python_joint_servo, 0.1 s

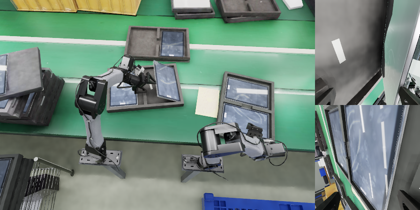R joints -84 73 31 -25 -49 28, 155 -481 74, 78 -17 -60, -59 12 -80, 84. L joints -14 113 76 -26 47 -35, 398 37 79, 12 -77 -62, 10 -62 78, 90. Camera -195 -30 963, 47 2 -88, 6 -100 1
right.servo_j([-1.472, 1.276, 0.541, -0.437, -0.853, 0.482])
right.gripper.move(0.084)
left.servo_j([-0.246, 1.979, 1.325, -0.446, 0.815, -0.612])
left.gripper.move(0.090)

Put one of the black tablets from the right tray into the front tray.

right.servo_j([-1.474, 1.278, 0.540, -0.437, -0.857, 0.480])
right.gripper.move(0.091)
left.gripper.move(0.091)
